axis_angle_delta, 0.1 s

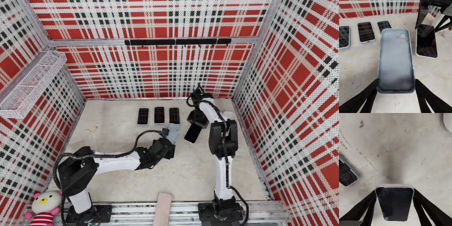R 448 -245 83, 9 -6 -99, -50 -87 0, 71. L 307 -61 95, 71 -34 -62, -36 -93 10, 74. Camera -119 -69 881, 64 -1 -77, -1 -100 0

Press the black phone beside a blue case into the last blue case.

right position: -0.7 8.6 2.3; rotation: -0.22 -0.71 0.66 6.2; gripper: 6.0
left position: -0.4 0.9 -4.1; rotation: 0.85 0.53 0.05 2.1; gripper: 7.0
